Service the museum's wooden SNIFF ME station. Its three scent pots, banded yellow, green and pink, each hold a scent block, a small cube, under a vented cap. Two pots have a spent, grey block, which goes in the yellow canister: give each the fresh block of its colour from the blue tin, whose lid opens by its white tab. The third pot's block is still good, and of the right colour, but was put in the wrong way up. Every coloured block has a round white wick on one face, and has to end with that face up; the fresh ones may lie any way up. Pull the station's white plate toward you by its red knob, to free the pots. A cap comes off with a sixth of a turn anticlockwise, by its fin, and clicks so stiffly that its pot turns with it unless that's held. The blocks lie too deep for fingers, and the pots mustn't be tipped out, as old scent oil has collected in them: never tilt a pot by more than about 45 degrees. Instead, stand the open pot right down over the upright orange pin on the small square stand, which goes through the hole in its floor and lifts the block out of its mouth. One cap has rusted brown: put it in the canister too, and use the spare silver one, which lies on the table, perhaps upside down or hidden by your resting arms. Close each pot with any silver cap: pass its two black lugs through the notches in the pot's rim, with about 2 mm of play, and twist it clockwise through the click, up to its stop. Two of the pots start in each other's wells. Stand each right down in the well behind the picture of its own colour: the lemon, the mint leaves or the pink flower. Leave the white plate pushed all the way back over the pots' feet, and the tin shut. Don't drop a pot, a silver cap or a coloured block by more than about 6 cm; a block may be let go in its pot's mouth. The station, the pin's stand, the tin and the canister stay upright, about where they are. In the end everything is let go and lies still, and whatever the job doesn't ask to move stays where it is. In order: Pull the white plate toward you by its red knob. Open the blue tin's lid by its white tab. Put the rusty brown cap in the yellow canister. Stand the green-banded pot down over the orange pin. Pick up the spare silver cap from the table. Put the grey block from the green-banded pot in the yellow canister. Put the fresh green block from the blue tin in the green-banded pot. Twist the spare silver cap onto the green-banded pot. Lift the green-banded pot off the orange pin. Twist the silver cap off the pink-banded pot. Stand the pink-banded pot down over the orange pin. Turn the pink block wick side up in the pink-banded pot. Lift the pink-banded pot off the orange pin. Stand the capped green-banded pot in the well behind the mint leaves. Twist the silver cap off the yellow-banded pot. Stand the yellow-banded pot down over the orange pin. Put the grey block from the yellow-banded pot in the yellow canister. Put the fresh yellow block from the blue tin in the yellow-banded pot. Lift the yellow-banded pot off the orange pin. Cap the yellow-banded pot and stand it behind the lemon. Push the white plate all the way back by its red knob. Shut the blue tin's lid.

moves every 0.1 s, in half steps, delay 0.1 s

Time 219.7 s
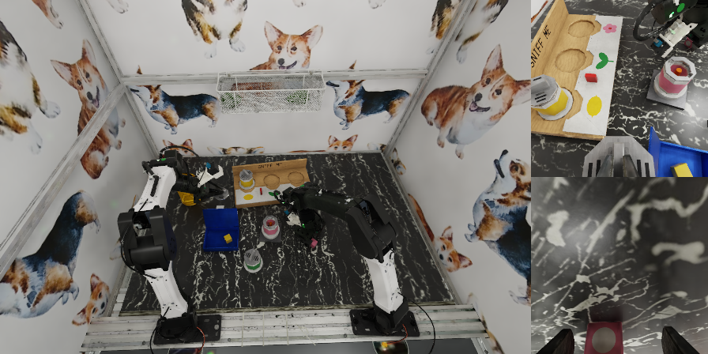C551 R542720348524596483567497575062 L458677376578559520524501403008

R502498493492498501500
R502498493492498501500
R502498493492498501500
R502498493492500501500
